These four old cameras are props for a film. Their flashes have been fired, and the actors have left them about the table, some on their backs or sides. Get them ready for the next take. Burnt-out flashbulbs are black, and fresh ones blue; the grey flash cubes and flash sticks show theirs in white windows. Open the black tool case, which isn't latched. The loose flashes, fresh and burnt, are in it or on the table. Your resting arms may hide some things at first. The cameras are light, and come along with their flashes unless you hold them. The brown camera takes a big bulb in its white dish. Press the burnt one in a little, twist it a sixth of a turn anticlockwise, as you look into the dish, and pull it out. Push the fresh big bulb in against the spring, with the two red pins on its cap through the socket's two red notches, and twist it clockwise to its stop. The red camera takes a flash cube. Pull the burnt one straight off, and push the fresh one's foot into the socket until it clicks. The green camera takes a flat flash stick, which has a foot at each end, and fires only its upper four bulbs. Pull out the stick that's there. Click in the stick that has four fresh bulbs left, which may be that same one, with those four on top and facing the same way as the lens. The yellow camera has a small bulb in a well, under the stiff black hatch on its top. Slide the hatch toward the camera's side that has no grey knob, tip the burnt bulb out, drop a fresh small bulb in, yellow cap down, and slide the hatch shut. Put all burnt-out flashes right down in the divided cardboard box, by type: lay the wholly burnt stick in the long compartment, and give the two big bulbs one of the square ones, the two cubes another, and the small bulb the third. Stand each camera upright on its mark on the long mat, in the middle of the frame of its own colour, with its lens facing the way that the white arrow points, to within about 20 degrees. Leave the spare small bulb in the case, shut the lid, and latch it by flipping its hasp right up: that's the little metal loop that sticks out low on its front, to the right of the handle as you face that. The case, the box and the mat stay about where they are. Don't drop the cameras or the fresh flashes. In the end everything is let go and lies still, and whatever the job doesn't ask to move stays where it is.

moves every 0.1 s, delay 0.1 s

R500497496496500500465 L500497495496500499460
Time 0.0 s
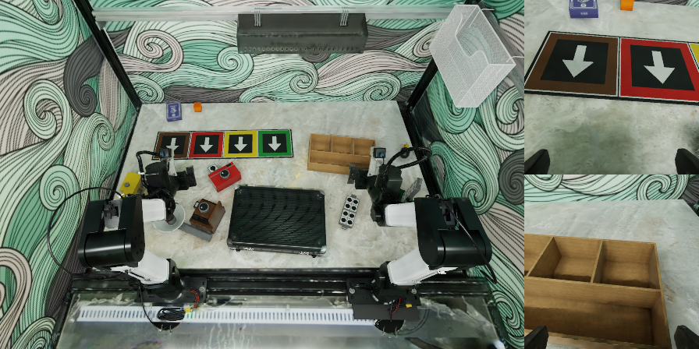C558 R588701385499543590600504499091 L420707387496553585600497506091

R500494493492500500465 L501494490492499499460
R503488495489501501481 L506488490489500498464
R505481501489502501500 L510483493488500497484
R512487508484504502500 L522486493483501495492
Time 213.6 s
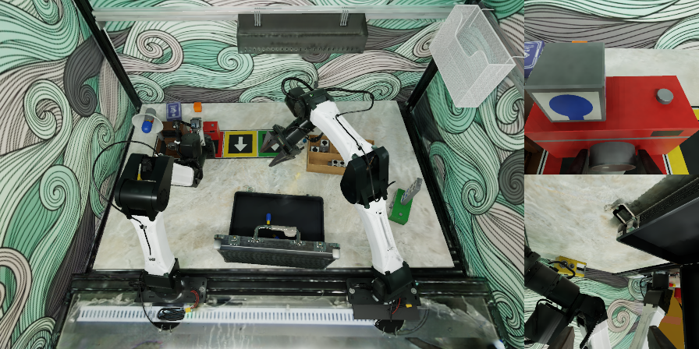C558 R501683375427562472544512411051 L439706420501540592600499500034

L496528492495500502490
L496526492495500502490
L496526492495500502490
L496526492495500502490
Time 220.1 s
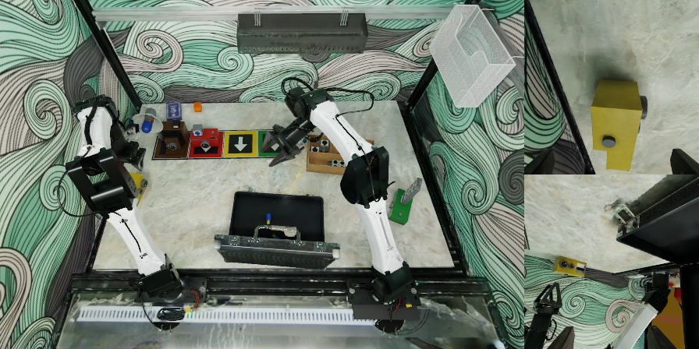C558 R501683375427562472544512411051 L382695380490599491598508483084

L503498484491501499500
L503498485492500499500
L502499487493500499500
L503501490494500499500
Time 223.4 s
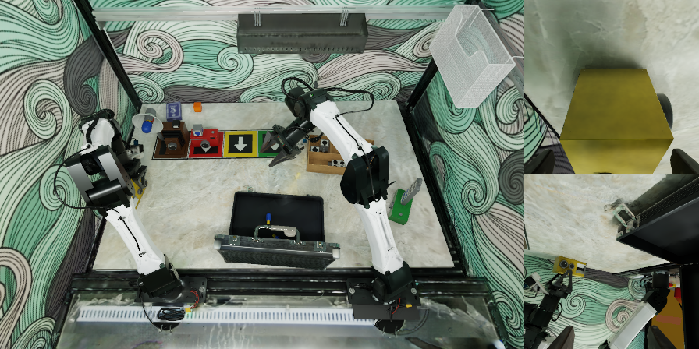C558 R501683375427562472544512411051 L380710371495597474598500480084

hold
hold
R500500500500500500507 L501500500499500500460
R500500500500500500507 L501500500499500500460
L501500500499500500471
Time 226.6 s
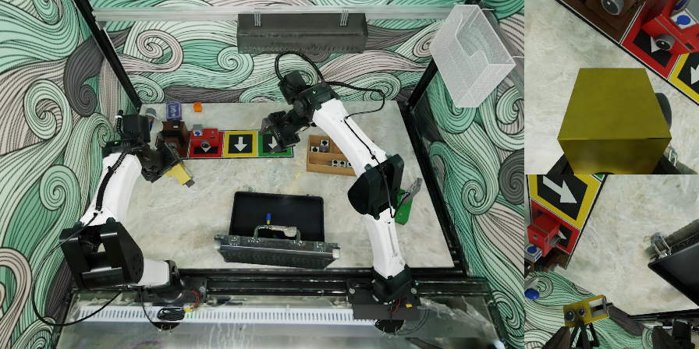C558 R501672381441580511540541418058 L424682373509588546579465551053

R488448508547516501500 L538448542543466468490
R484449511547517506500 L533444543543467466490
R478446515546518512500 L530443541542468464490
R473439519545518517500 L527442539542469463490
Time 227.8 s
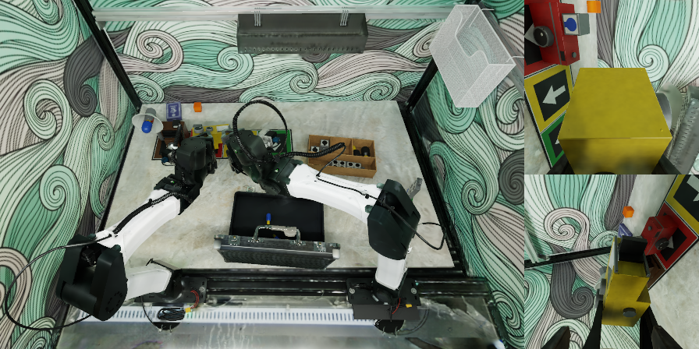C558 R471665379449534579513594468058 L453671387505539592500408539053

R501483509507507507500 L501477506512498494490
R502483508506506506500 L502479505511499495490
R502486507505505505500 L502480505511500496490
R501487506505504505500 L503480505510500496490
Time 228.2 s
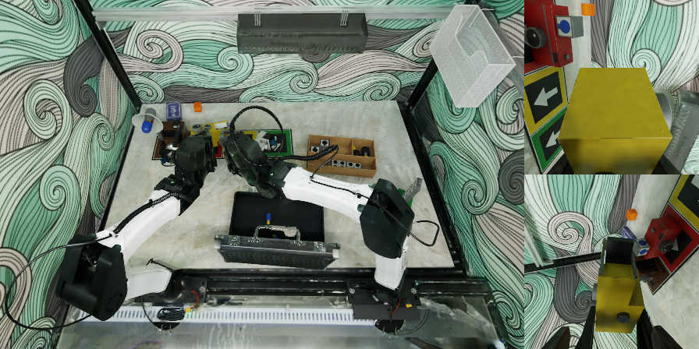C558 R471666380450531581510595470058 L453670387504536593497407536053

R500489505504503504500 L502481505509500497490
R500493503503502503500 L502483504507500497490
R500497501 L501487503505500498490
L501492501503500499490
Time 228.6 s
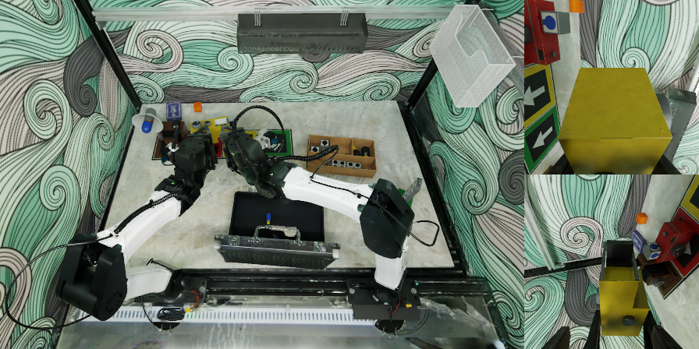C558 R471662381452525584505596474058 L454667389504530595494405530053

R499502499 L501495501
R499504499 L500497500
R499504499
R499504499
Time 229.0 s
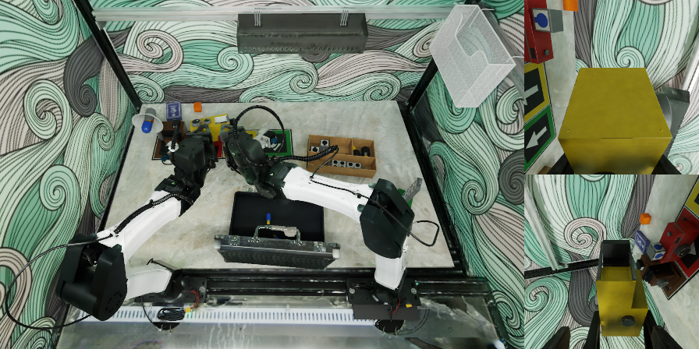C558 R471661382452524585504597475058 L454665389505528596494404528053

R500504499
R500504499
R500504499
R500503499
R499502499
R499502500
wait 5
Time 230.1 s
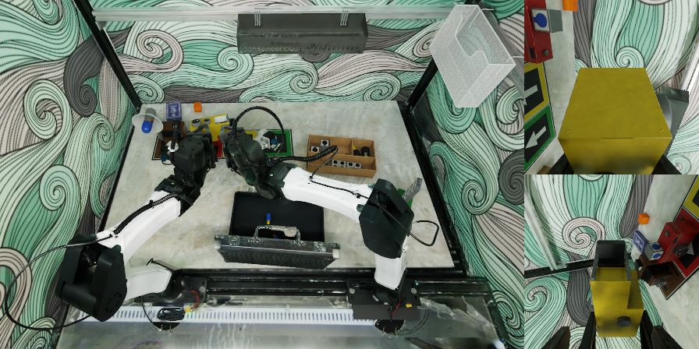C558 R471662381452525584505597474058 L454665389505528596494404528053

hold
hold
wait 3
R497500505500499501500
R494501510
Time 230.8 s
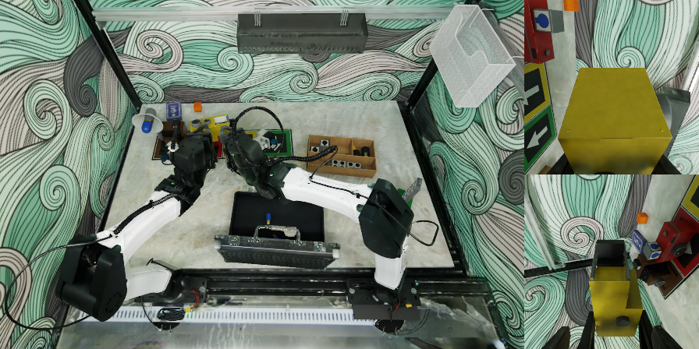C558 R470663381452526584505596474058 L454665389505528596494404528053

R492502517499499502500
R490500522
R493497525500501503500
R494496524500501503500
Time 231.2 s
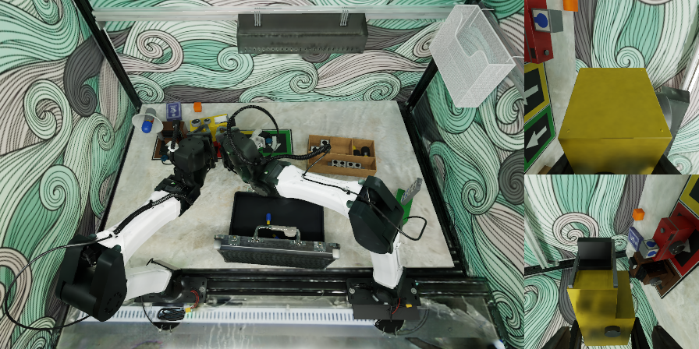C558 R467666384451527583506596472058 L454665389505528596494404528053

R495496519
R498496517 L502500500
R501497517501502502500 L506500499
R503497518501503502500 L508501499500504499490
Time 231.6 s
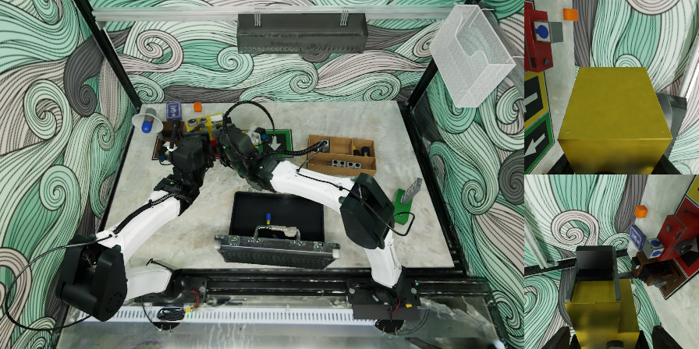C558 R464667387449527582506596472058 L451665389501528596493404528053

R504497516501503502500 L509501499500504499490
R505497515501503502500 L509501499500505499490
R506497513501502502500 L510501499500505499490
R506496513501502502500 L510501499500505499490
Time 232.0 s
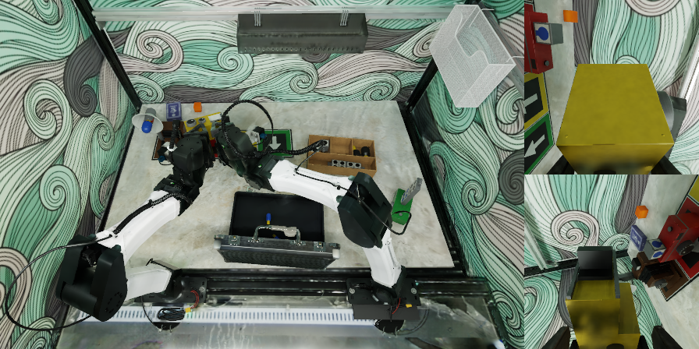C558 R463667389449527582506596472058 L451665389500528596493404528053

R506496513501502502500 L509501499500505499490
R505496513501502502500 L509501499500504499490
R505496511501502502500 L508501499500504500490
R504495510501502502500 L507500499500503500490
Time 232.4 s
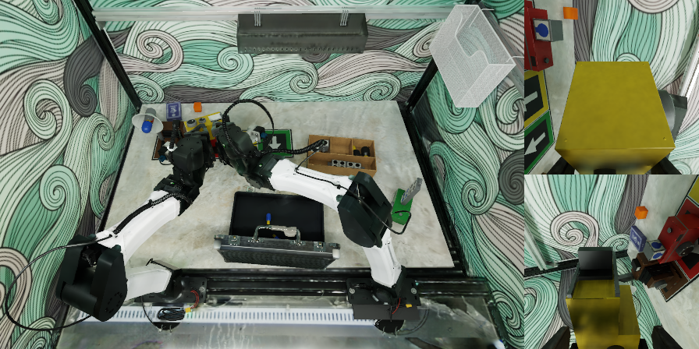C558 R463667389449527582506596472058 L452665389501528596493404528053

R504495510501502502500 L506500499
R504495509501502502500 L505500499
R504495508501502502500 L505501499
R504495507501502502461 L504500499
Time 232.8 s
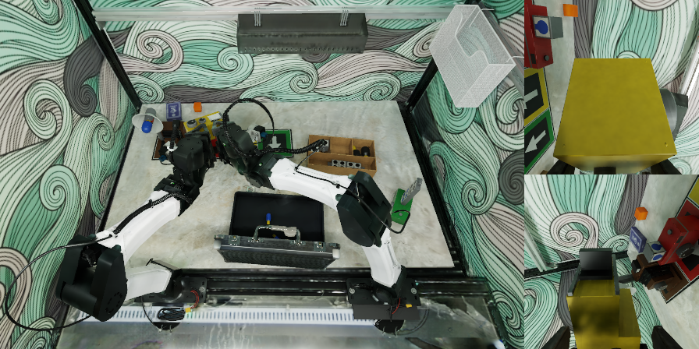C558 R464668390450527582506596471058 L452665389503528596493404528053

R503494506502502502461 L503500500
R502499503500502500479
R502507500 L500497501
R502507500 L500497501
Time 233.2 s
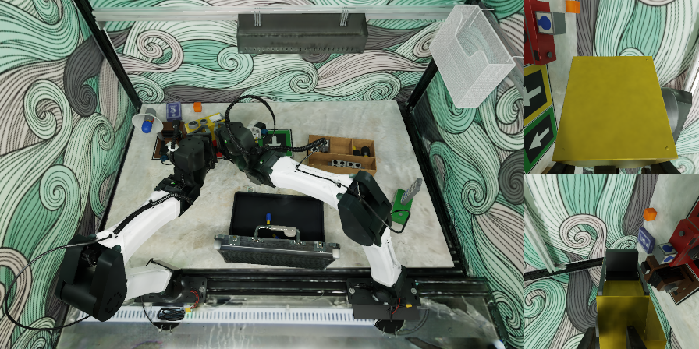C558 R464664392450524583502596473020 L453666389504529596495405529053

R502507500 L499497501
R502507500 L499497501
R502507500 L499497501
R502507500 L499497501
R502507500 L499498501
R502507500 L499498501
R502507500 L499498501
R502508500
R502509500
R502509499
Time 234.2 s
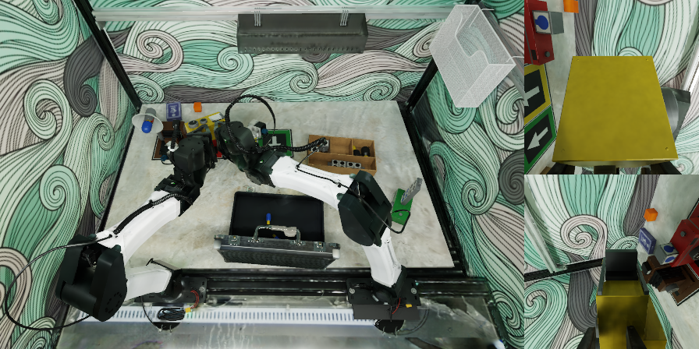C558 R464664392450524583502596474020 L454665389504528596495404528053

R502509499
R502509499
R501509499
R501505497499499499539
R500501494500498500539
R501497493501495502521 L499504499
R502491492501493504500 L499509498496500501490
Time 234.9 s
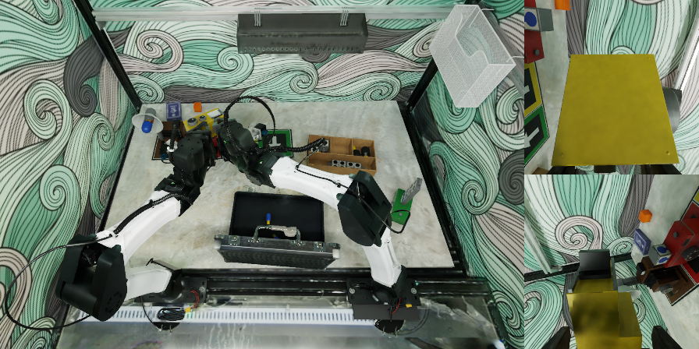C558 R464666391450526583503596472058 L454663390505525597493403525053

R504491492500490503500 L499509498496500501490
R505489493500488503500 L499507498497500501490
R505485493501487504500 L498506498497499501490
R505482492502486504500 L498506498
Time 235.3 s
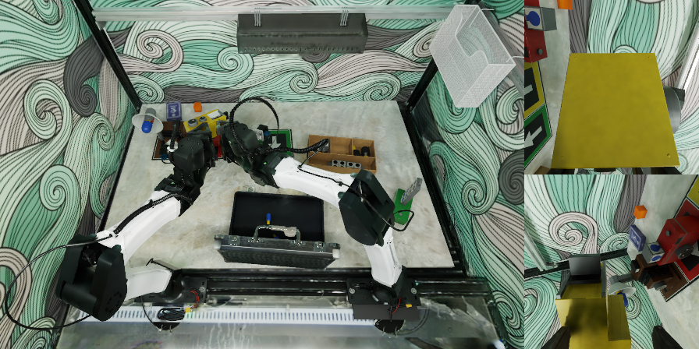C558 R465669391447527580504595470058 L454664389505526596494404526053

R505479492502486505500 L497505499
R504476491503485505500 L497504499
R503474491503486506500 L496504499
R502471490504486506500 L496503499
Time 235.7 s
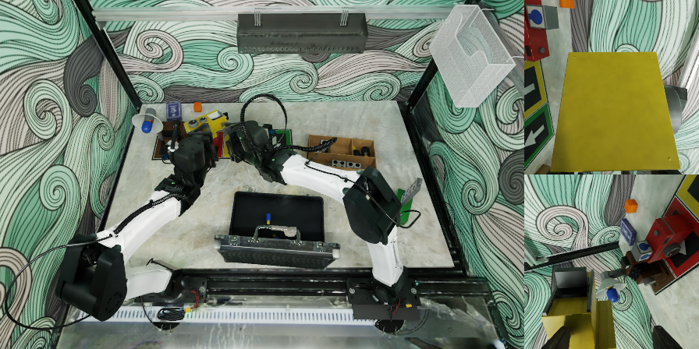C558 R469672392440531574507594467058 L454664389506527596494404527053

R501468490505488507500 L496503500
R500465490506489507500 L496502500
R498462489507491507500 L497501500
R495459487507492508500 L497501500
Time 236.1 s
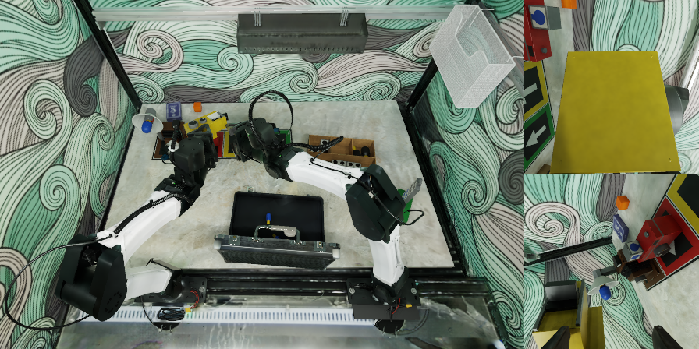C558 R472676394435534568510593464058 L454665389506528596494404528053

R494459487508493508500 L497501500
R494458487508494508500 L498500500
R495458487508494508500 L498500500
R495457488508495508500 L498500500
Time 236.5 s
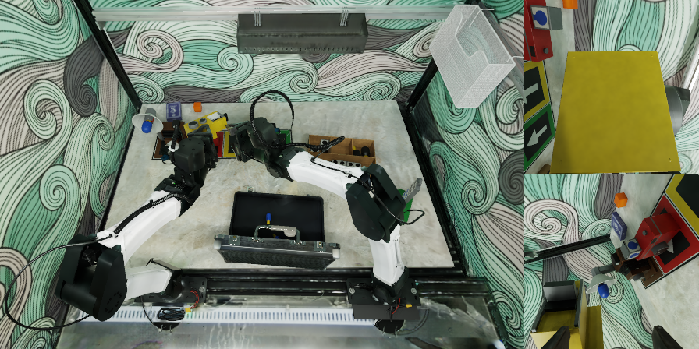C558 R472676393434534567511593464058 L454665389506528596494404528053

R495459489508495507500 L498499500
R495469492506497506500 L498499500
R496484495504498503500 L498499501
R497500498
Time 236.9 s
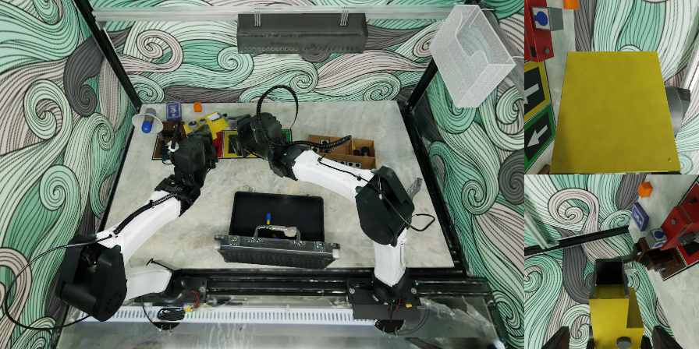C558 R471666392430525567506595470058 L454665389505528596494404529053

R498508498
R498508498
R498507498
R499505499
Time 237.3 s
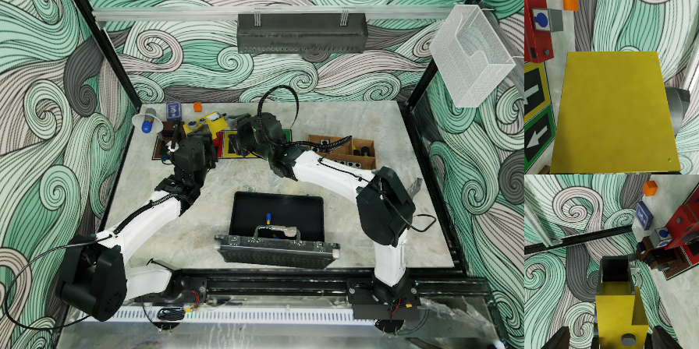C558 R471664392430523567505596472058 L454665389505528596494404528053

R499505500
R500505501
R500505501
R500505501
R500505501
R500504501
R500504501
R500504501
R500504501
R500504501
R500504501
R500504501
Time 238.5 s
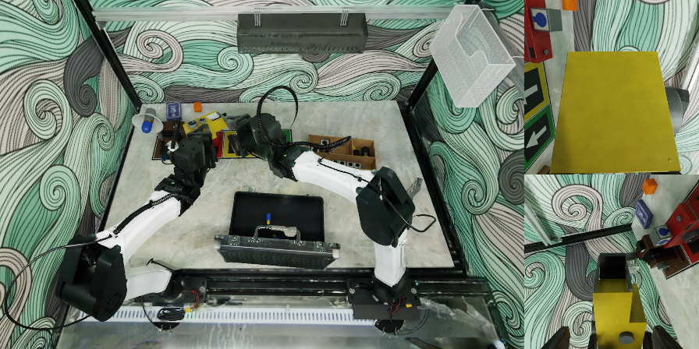C558 R471664391429523567505596472058 L454665389505528596494404528053

R500503501
hold
hold
hold
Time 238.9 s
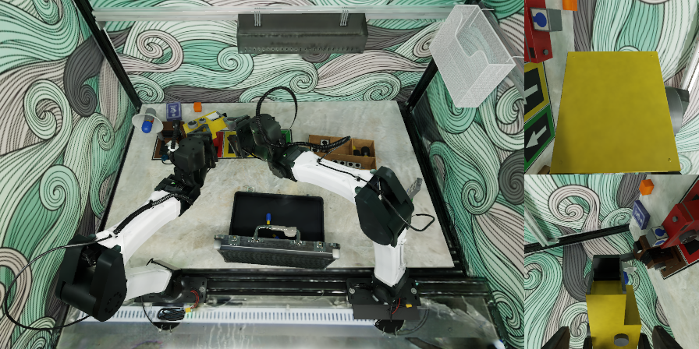C558 R471666391429524567506596471058 L454665389505528596494404528053

hold
R497497500500496502500
R494496500500492503500
R492497501500490504500
R493495505500490505500
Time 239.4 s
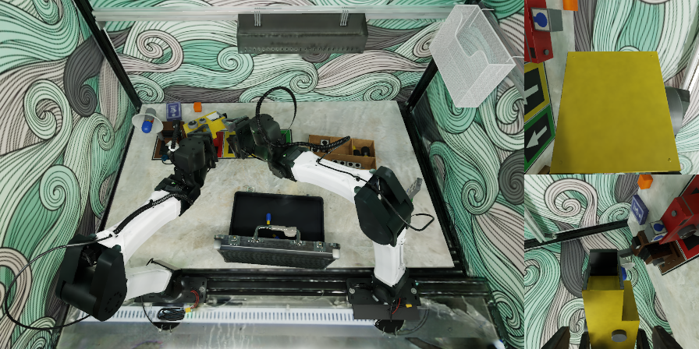C558 R469667390427525563507595470058 L454665389505528596494404528053

R495491510501491506500
R495486511503492506500
R491485512503494506500
R487486512504496505500
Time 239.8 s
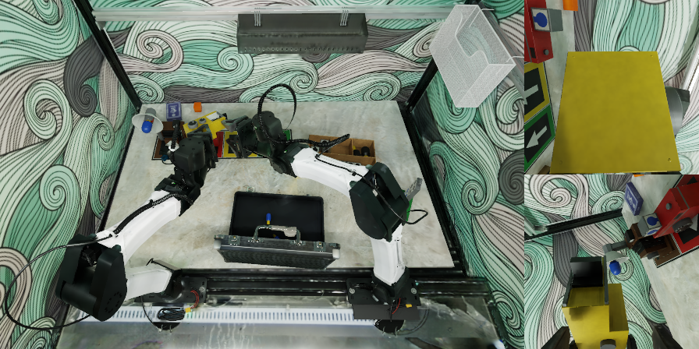C558 R468670393422526556508594467058 L454665389505528596494404528053

R485487511504498504500
R487489511504499504500
R489490511503500503500 L504500499
R489490511503501503500 L507500498500504499490
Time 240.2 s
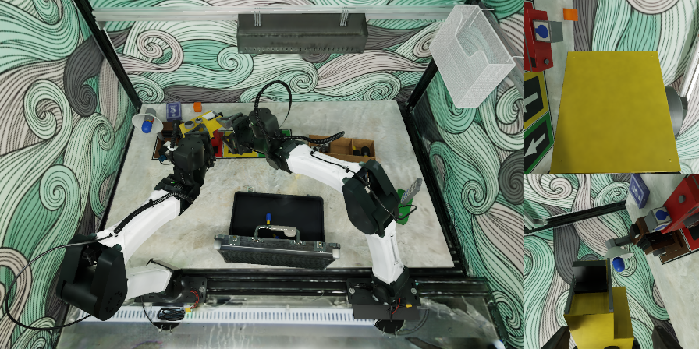C558 R464670395419524553507594468058 L451665389500528596494404528053

R493490510503501502500 L509500498500505499490
R496490508503502502500 L510501498500505499490
R498490506503502502500 L509501498500505499490
R499489505503502502500 L509501498500505499490
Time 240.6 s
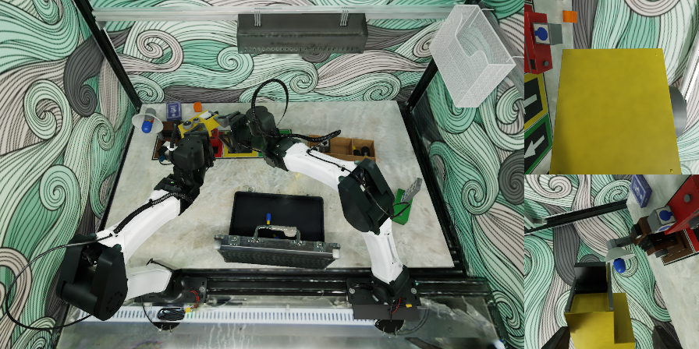C558 R462670397418524553507594468058 L451665389500528596494404527053

R499489505503502502500 L508501498500504499490
R498489504503501503500 L506501498500503499490
R498490503503500503500 L504502498
R498490502503500503500 L503503498
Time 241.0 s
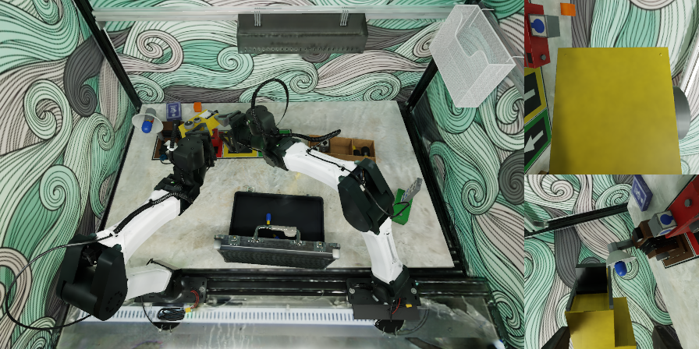C558 R463670397419524554506595468058 L453664390503527596493404527053

R498491502503500502500 L501503498
R498491501503500502500 L501504498
R499492501502500502500 L501504498
R500494501 L501505498
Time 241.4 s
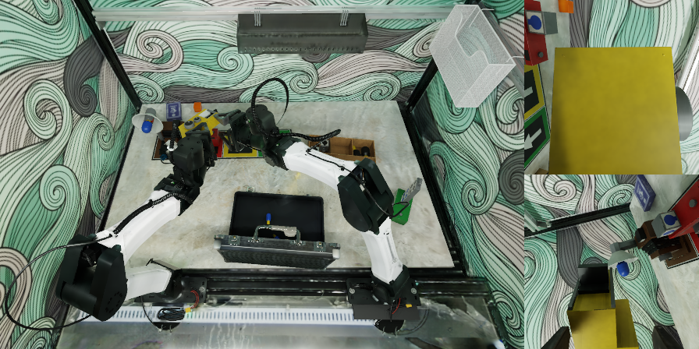C558 R462669398419523555506595469058 L453664389504526596493404526053

L496504500
R501504499 L482501503500492502490
R501506498 L481500503500492502490
R501506498 L483500503500493502490
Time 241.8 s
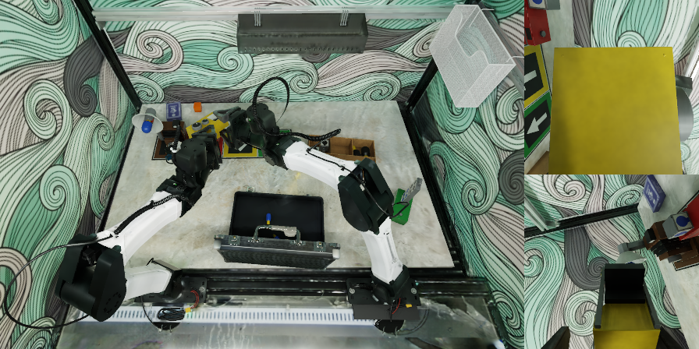C558 R462666399419519556503596472058 L458665388512527595494404528053

R501506498 L485500502500493502490
R501506498 L490499501500495502490
R501505498 L494499501500497501490
R501505498 L497498501
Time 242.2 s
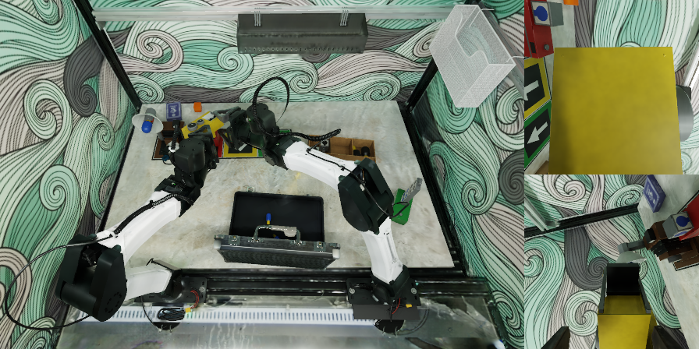C558 R462666399419519556503596472058 L455665389507528596494404529053

R501505499 L499498501
R501505499 L500498500
R501504499 L501497500
R500503499 L501497500
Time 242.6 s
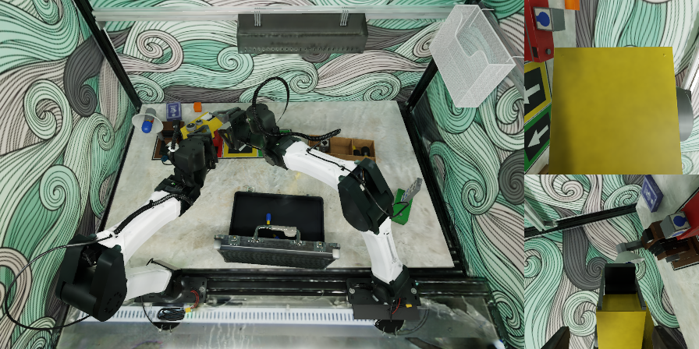C558 R462667399419520555504596471058 L454666389505529596494404529053

R500502499 L501497500
L501498501
L501498501
L501497501
R496501498500494502500 L501498501
R492501497499488504500 L501497501
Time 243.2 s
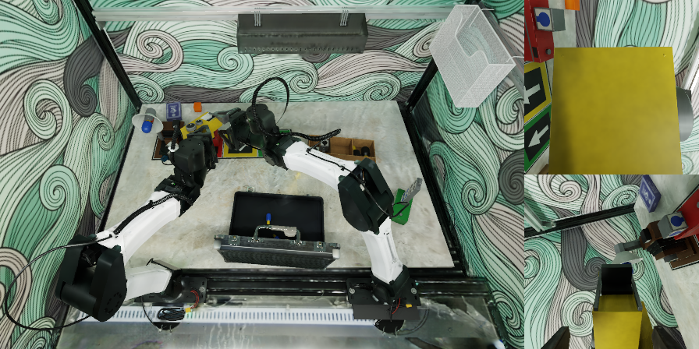C558 R462667398419521555504595470058 L454666389505529596494404529053

R491502498499485505500 L501498501
R491502502499484505500 L501498501
R493497509501487506500 L501498501
R494493512502489506500 L501496501
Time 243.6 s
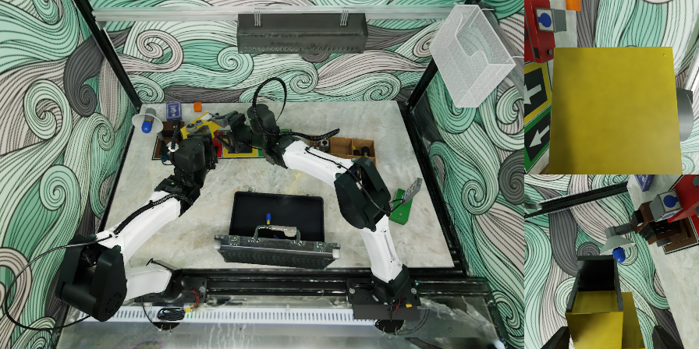C558 R460671397412521543507594467058 L454666388505529596494405529053

R496492509502492505500 L501497501
R497491506502495504500 L501497501
R498491503502497503500 L501498501
R498491504503499503500 L501498501
